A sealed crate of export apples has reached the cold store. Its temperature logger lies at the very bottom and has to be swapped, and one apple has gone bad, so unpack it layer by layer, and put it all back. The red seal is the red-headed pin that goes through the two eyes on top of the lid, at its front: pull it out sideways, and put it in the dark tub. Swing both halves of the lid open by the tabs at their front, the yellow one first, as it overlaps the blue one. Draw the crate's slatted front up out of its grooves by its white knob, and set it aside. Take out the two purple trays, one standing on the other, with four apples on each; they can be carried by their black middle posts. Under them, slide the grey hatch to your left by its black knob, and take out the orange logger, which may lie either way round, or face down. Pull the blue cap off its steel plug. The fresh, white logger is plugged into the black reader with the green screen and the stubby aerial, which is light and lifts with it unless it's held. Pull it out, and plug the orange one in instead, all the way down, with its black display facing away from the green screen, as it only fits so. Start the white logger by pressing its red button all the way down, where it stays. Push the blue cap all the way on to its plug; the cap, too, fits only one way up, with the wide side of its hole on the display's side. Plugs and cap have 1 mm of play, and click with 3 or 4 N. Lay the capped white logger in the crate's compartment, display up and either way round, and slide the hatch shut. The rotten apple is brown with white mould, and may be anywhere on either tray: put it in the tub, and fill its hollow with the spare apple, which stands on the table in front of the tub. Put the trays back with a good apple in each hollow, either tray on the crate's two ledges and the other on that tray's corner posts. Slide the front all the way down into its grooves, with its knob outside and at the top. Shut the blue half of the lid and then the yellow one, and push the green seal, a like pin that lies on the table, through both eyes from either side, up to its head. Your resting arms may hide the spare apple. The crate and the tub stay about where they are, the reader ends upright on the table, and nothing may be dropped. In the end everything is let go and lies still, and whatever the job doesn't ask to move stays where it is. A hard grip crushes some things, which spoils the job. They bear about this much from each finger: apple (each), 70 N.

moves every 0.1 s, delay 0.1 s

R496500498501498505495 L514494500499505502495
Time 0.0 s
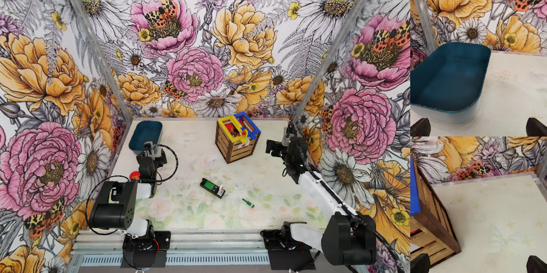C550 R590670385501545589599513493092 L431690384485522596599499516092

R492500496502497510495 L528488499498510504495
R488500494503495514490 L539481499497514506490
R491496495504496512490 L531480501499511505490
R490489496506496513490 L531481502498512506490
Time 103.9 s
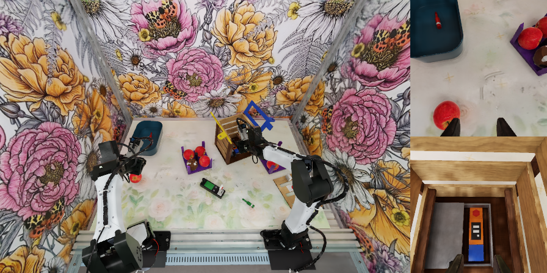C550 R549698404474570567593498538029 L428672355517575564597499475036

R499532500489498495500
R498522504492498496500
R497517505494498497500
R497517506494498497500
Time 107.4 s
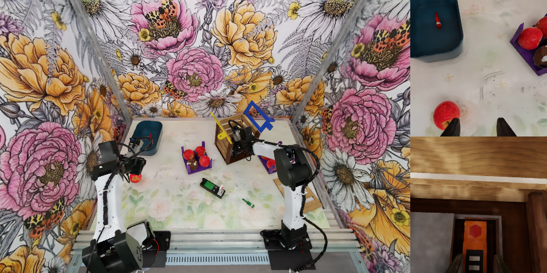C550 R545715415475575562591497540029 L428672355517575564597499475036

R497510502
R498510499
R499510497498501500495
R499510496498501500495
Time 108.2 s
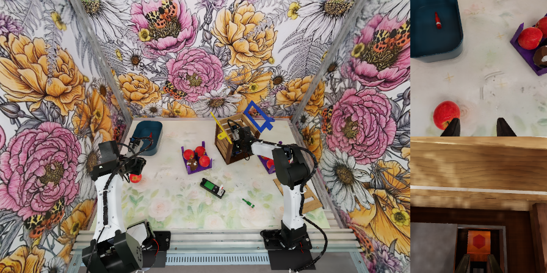C550 R543715416474574563591497541016 L428672355517575564597499475036

R503510496497501500493
R503509495497501499495
R503509494497500499495
R504509494497500499500
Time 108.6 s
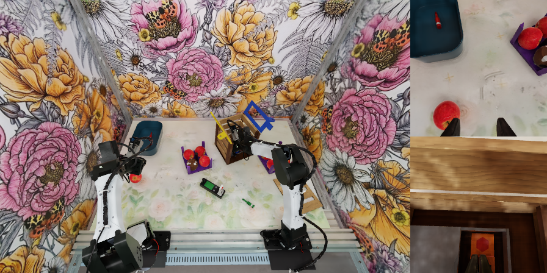C550 R542715416474573563591498541002 L428672355517575564597499475036

R505509495497500498500
R505509495497500498500
R505509494496500498500
R505509495496500498500
R505509494496501498500
R505509495496500498500
R505509495496500498500
R505509495496500498500
R505509494496500498500
R505508495496500498500
R505509494496500498500
R505509494496500498529
R505509494496500498529
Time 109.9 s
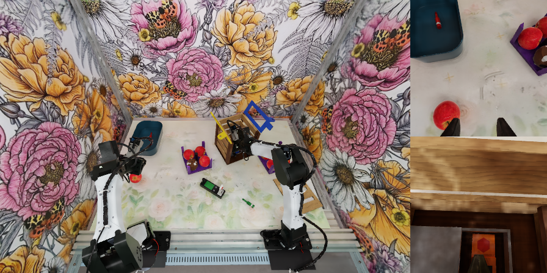C550 R542715417474572564592497540005 L428672355517575564597499475036

R503509493496500499519
R500510492496499499500
R500509492496499499500
R501509492496499499500
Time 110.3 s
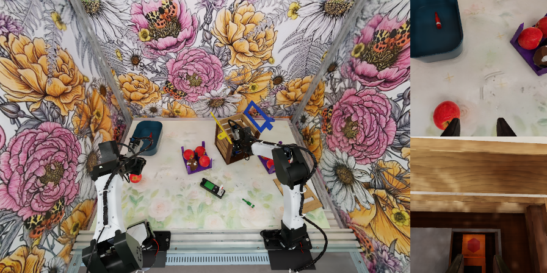C550 R544714417475572565592497539029 L428672355517575564597499475036

R501502492496499499500
R501495492496499499500
R502493488496499499500
R503490485496499499500
R504489483496499499500
R505488482497499499500
R504486484
R503485485
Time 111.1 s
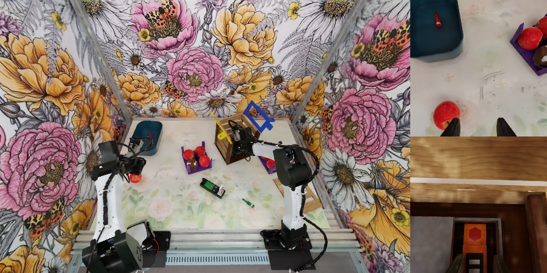C550 R545715414476574562592497539029 L428672355517575564597499475036

R503483487
R502482490
R501482492
R500483494
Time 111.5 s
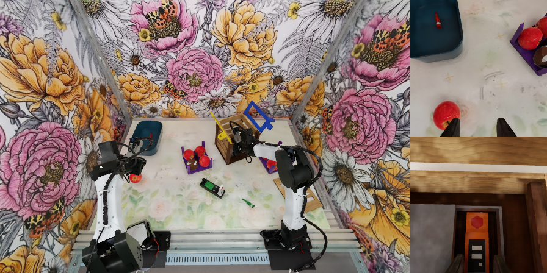C550 R546716410477577559592498538029 L428672355517575564597499475036

R499478500504499501500
R498476502505499502500
R498476502505499502500
R497476504505499502500
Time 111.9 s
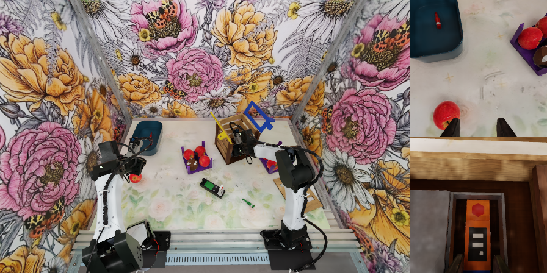C550 R547717408478579557592498538029 L428672355517575564597499475036

R495476508506499502500
R495478510507499503500
R495481511507499503500
R495485510506499502500
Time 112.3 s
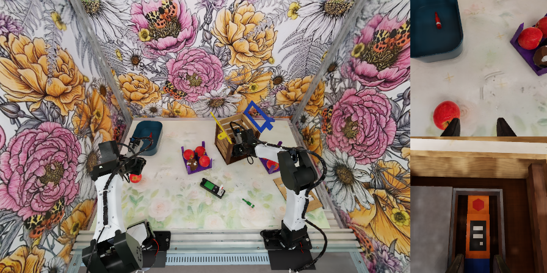C550 R547713407477578558592498539029 L428672355517575564597499475036

R496489509505499502500
R497492508504499501500
R498493507503500501500
R498495504
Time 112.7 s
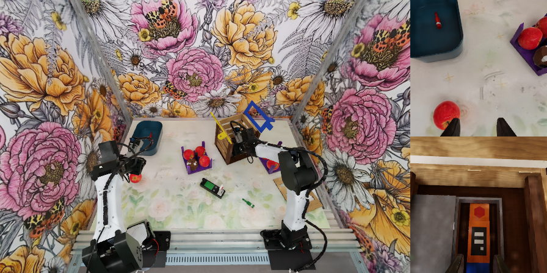C550 R546711409476576561592498540029 L428672355517575564597499475036

R499498502
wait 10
R499506504
R496510507
R496511507
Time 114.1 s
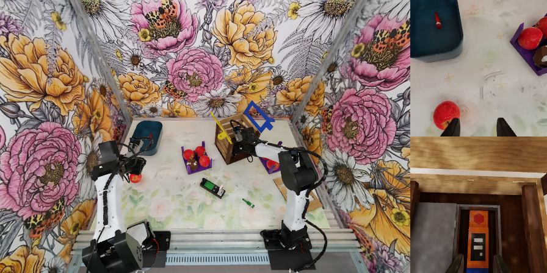C550 R546710410475574562592497540029 L428672355517575564597499475036

R496518506
R497525504497501499500
R497528504496501499500
R497525502496500499500
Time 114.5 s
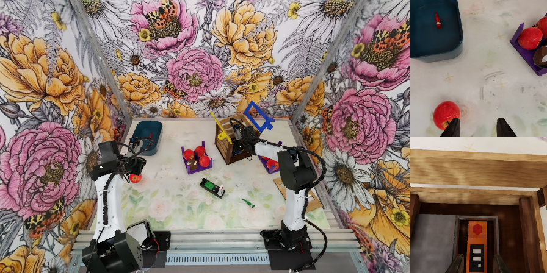C550 R545709413475573563592497539029 L428672355517575564597499475036

R496522503
R496521503
R496523504
R496524503
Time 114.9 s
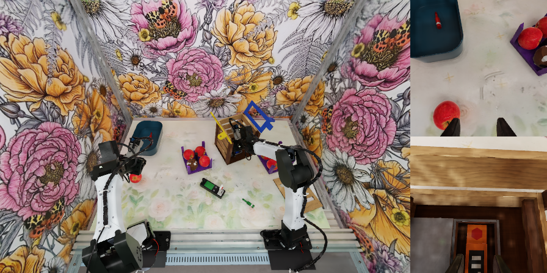C550 R544711414475573563592497539029 L428672355517575564597499475036

R497523501
R498520499
R498518499498500500495
R498517499498500500495
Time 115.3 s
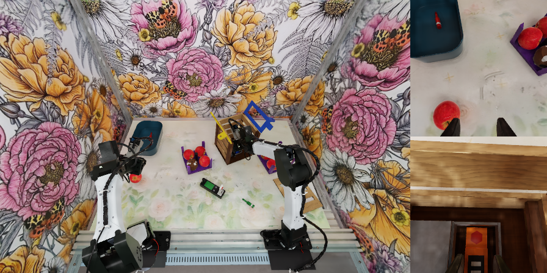C550 R544712415475574563592497539029 L428672355517575564597499475036

R498518498497500499490
R499517497497500499490
R500512497498501499490
R501509497498501499492
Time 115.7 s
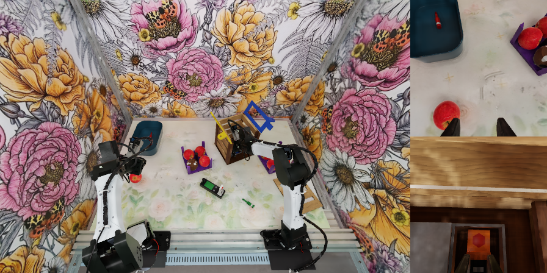C550 R543715416475574563592497540014 L428672355517575564597499475036

R502509497497501499493
R503509497497501499495
R504509497497501499495
R504508496497500499500
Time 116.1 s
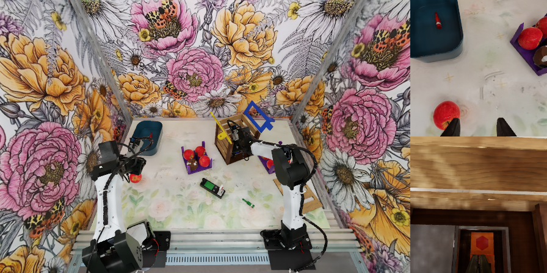C550 R542715416474573563592498540001 L428672355517575564597499475036

R503508496497500499500
R502508495497500499500
R502508495
R502508495497500499505
R502508495
R502507496
R502507496
R502507496
R502507496
R502507496
R502507496
R502507496498500499529
R502507496498500499529
R500508494497499499518
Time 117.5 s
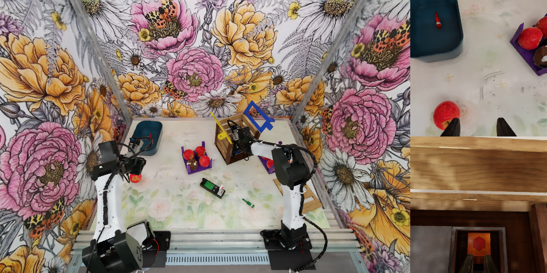C550 R543714417476573564592497538020 L428672355517575564597499475036

R499508494497499500500
R499508493497499500500
R499507494497499500500
R499501493497499500500
R499493494497499500500
R501491489497499500500
R502489486497499500500
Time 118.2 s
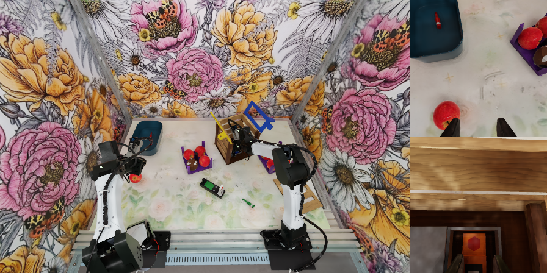C550 R544714417477573564593497538029 L428672355517575564597499475036

R503489484
R503487482
R503485483
R503484484
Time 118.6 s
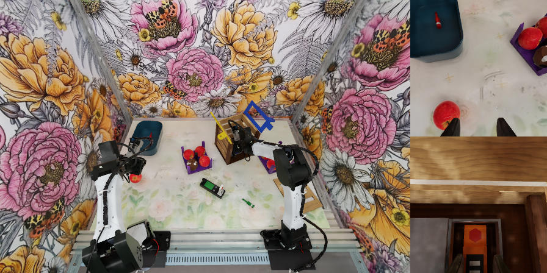C550 R545715414477575562593497538029 L428672355517575564597499475036

R502479488
R501476491503499501500
R500476494504498502500
R498475498504498502500
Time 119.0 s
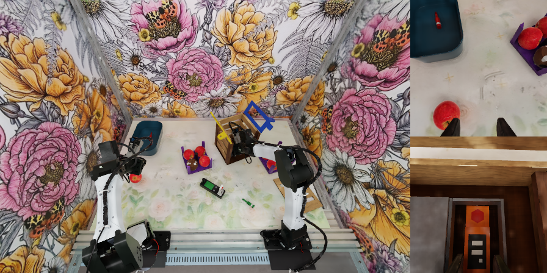C550 R546716410478578559593497538029 L428672355517575564597499475036

R498475499505498502500
R497475500505498502500
R497475500505499502500
R497475502505499502500
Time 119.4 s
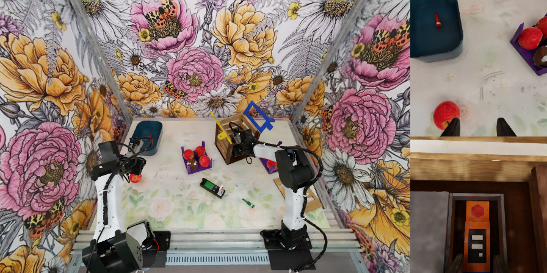C550 R547717408479579557593497538029 L428672355517575564597499475036

R495475506506499503500
R495478509507499503500
R495484509506499502500
R496491508505499501500
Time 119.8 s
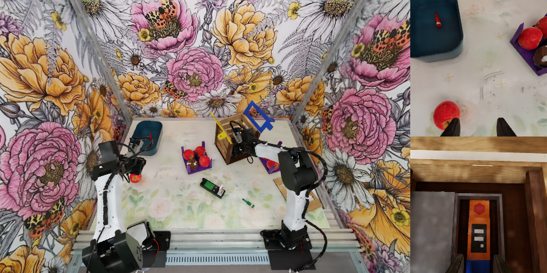C550 R546712408477577559592498538029 L428672355517575564597499475036

R497494507504500501500
R498495506503500501500
R498497504
R499498502
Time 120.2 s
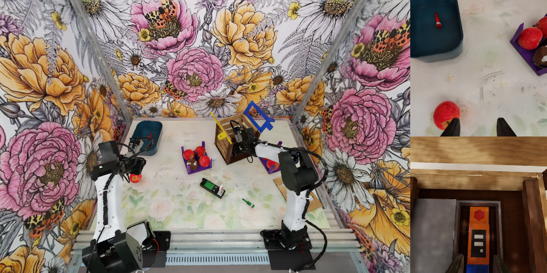C550 R546711409476576561592498539029 L428672355517575564597499475036

R499499502
hold
hold
R498505505
R496509508
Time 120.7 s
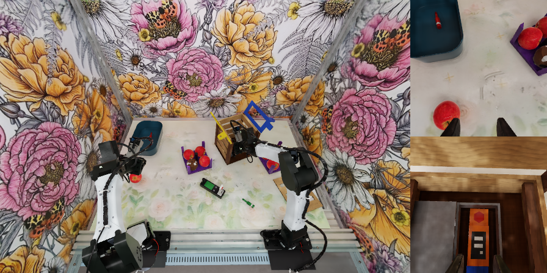C550 R546710409476575562592498539029 L428672355517575564597499475036

R496510508
R497518507
R499525505496501499500
R499527504496501499500
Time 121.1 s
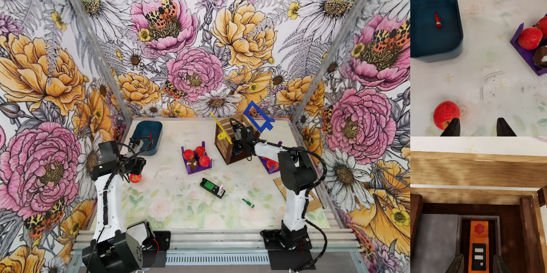C550 R544709412475573564592497539029 L428672355517575564597499475036

R500523502496501499500
R500520503497501499500
R499519504497501499500
R499521506497501499500
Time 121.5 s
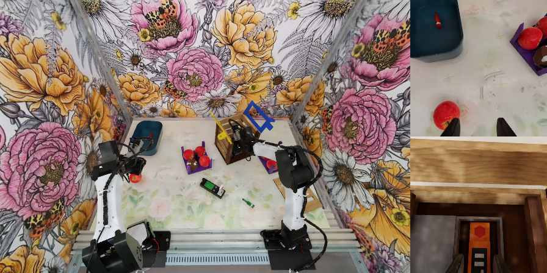C550 R544711414475573563592497539029 L428672355517575564597499475036

R500523504497501499500
R501522501497501499500
R502519499497501499500
R502517499497501499495
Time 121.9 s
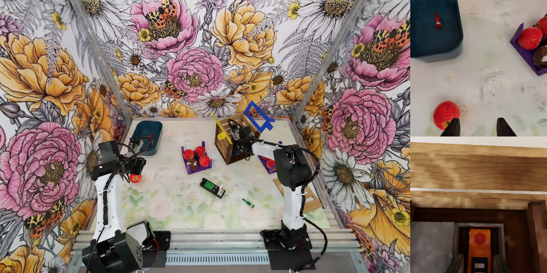C550 R543713415475573564592497539029 L428672355517575564597499475036

R502518498496501499495
R502518498496501499490
R502516498497501499490
R502510499498501499490
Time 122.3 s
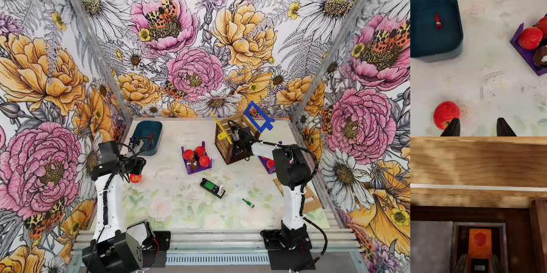C550 R543715415475573563592498539017 L428672355517575564597499475036

R503509498498502499492
R503508497497502499493
R504508497497502499495
R505508497497501498495
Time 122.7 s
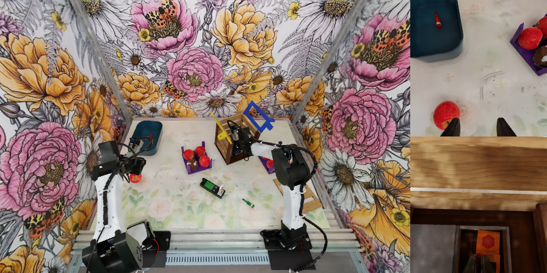C550 R542715416474573563592498539003 L428672355517575564597499475036

R504508496497501498500
R503508495497501498500
R503508495497500498500
R504508495497500498500
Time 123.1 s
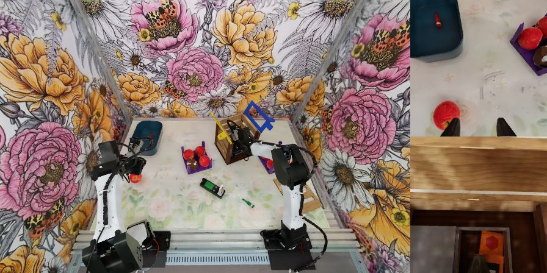C550 R542715416475573564592498539000 L428672355517575564597499475036

R503507495497500499505
R503507495497500499500
R503507495497500499500
R502507495497500499500
R502507495497500499500
R502506496
R502506496
R502506497
R500505496
R499505495
R498505494
R496505494
R496505493
R496504493
R496504493
R496504493
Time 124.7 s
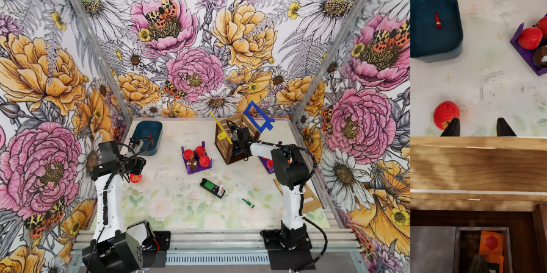C550 R542715416476573564592497538000 L428672355517575564597499475036

R496505493
R497505493
R496504493
R496504493
R496505493
R496504493
R495504492
R494503492
R493502492
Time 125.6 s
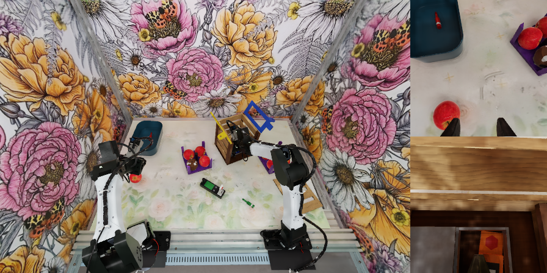C550 R542715416477573564593496538000 L428672355517575564597499475036

R493501492
R493500492497499501500
R493498492497499501500
R494497492497498501500
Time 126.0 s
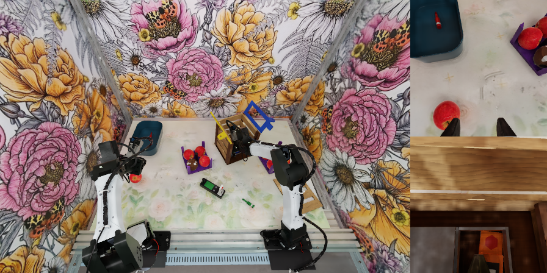C550 R542715416478573565593496536000 L428672355517575564597499475036

R494495492498498501500
R494493493498498501500
R495491493498498501500
R498491494496497501532
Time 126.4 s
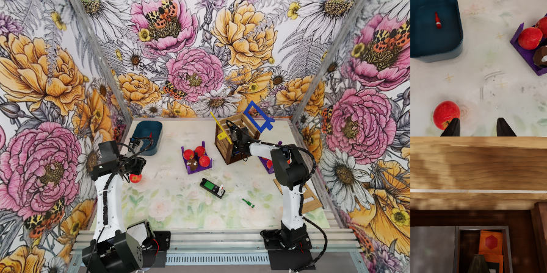C550 R542715416479574564593495536000 L428672355517575564597499475036

R500491495496497501532
R504491497496497500519
R501492497495496501500
R500491499497496501500
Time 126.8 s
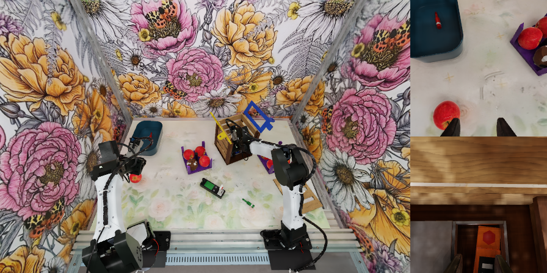C550 R543715414480578559593496537032 L428672355517575564597499475036

R499492500499496502500
R497492502501497503500
R497492502501497503500
R497492502502498503500
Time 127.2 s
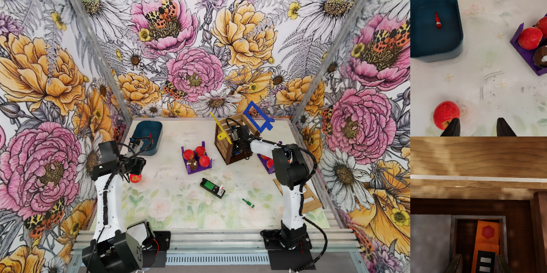C550 R544715414480579557592496538032 L428672355517575564597499475036

R496491502502498503500
R496492502502498502500
R497492502502498502500
R497492502502498502500
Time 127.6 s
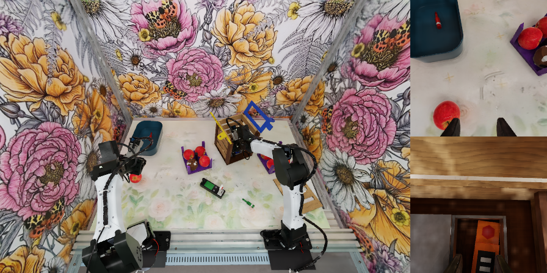C550 R544715414479580557592497539032 L428672355517575564597499475036

R497490502
R497487501
R500488497500499501500
R502490492499499500500
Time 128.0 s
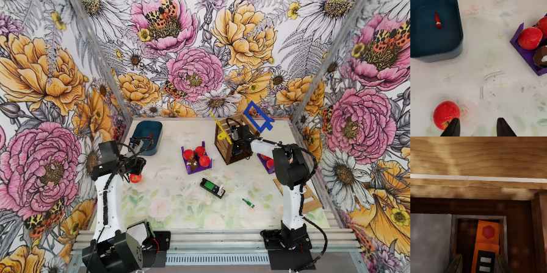C550 R544715413478580557592497540032 L428672355517575564597499475036

R504490490498500500500
R505490487497500500500
R506491487
R506492486497500500500
R505492487
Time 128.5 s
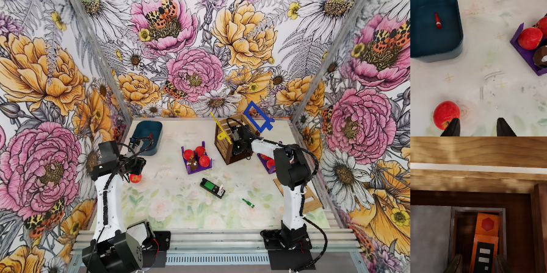C550 R545715411479581554592497540032 L428672355517575564597499475036

R505492486498500500500
R504492487
R502490492
R501485498
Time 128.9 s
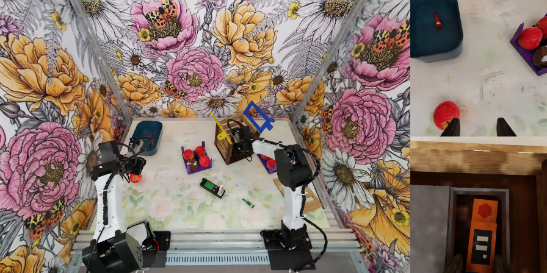C550 R546717408480584550592498540031 L428672355517575564597499475036

R501485499
R501485499
R501485499
R500485500
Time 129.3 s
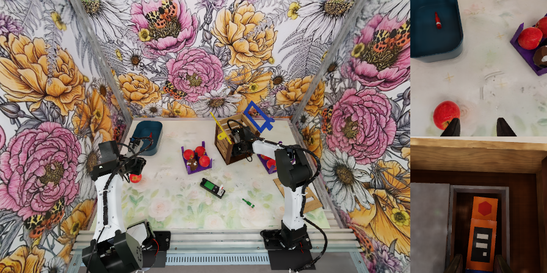C550 R547717407481585549592498540031 L428672355517575564597499475036

R498486504503500501500
R497486508504500502500
R496486510505500502500
R496486510505500502500
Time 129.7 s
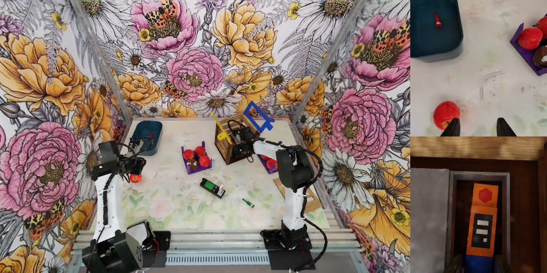C550 R548717405481586547592498540032 L428672355517575564597499475036

R496486510505500502500
R496487510505500502500
R496489509505500502500
R497492508504500501500
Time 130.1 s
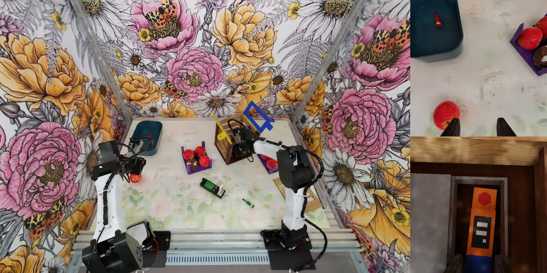C550 R547715405481585549592498540032 L428672355517575564597499475036

R498495505
R498498503
hold
hold
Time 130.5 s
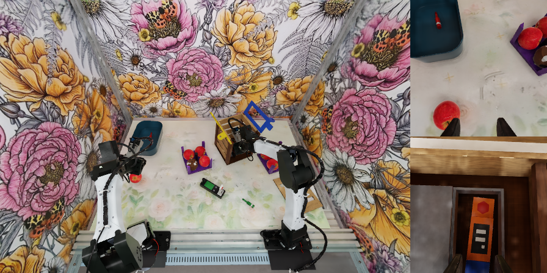C550 R547714407480584551592498540032 L428672355517575564597499475036

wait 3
R500504499
R500508498498500499500
R501511498
R501514497496500499500
R501515497496500499500
R500516498496500499500
R499516502498500499500
R497516506500500500500
R497517508501500501500
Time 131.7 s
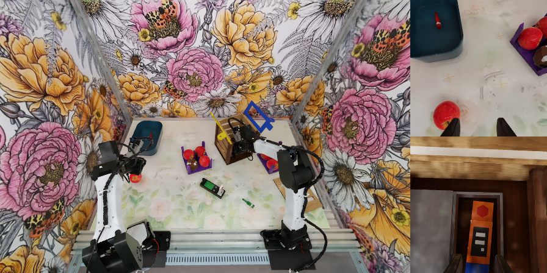C550 R547713408480583552592497540032 L428672355517575564597499475036

R496518509501500501500
R497519508501500501500
R496519507501500501500
R496519507501500501500
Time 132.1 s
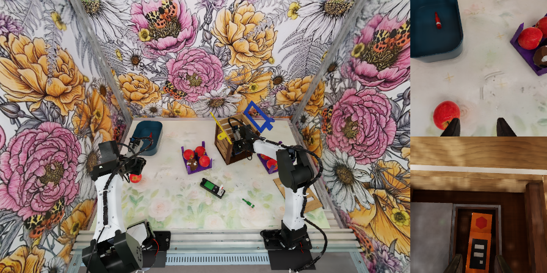C550 R545712411478579557592497540032 L428672355517575564597499475036

R496520507501500501500
R498522504
R499522501
R500522498496500499500
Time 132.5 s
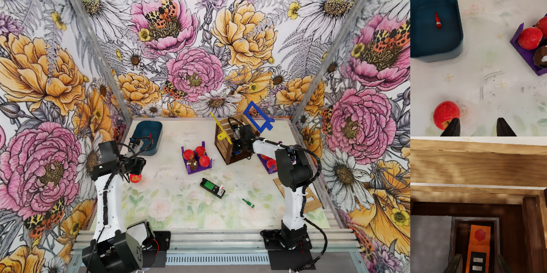C550 R544711414477576560592497539032 L428672355517575564597499475036

R500522497496500499500
R500523497495500499500
R500523497495500499500
R500520497496500499500
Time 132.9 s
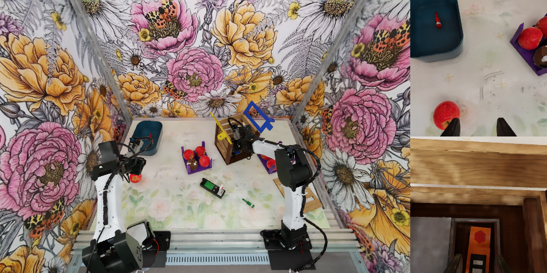C550 R544714414477577559592497539032 L428672355517575564597499475036

R500511498
R501503499
R501502499
R501502499
R501502499
R501502499
R501502499
R501502499
R501502499
R501502499
R501502499
R500502499
R500502499
R501502499
R501502499
R501502499
R501502499
R501502499
R501502499
R501502499499500500495
R501502499499500500495
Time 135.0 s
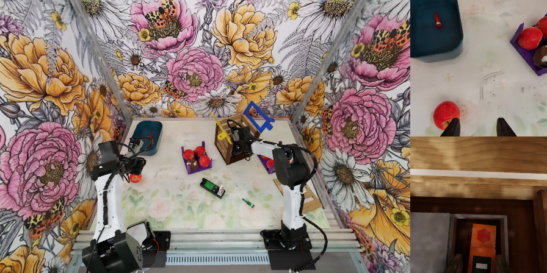C550 R544716414477578558592498540030 L428672355517575564597499475036

R500502499499500500490
R499500499499500500490
R499499499500500500490
R500500500500500500490
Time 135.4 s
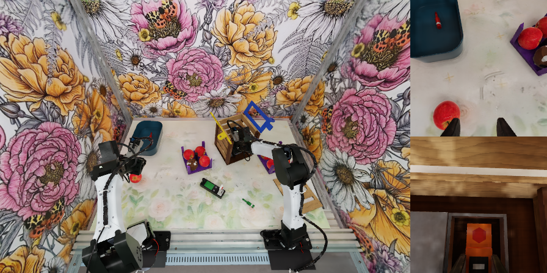C550 R544717413477578558592497539023 L428672355517575564597499475036

R500500500500500500495
R500500500500500500495
R500500500500500500495
R500496501500500500505 L514504497504498501500
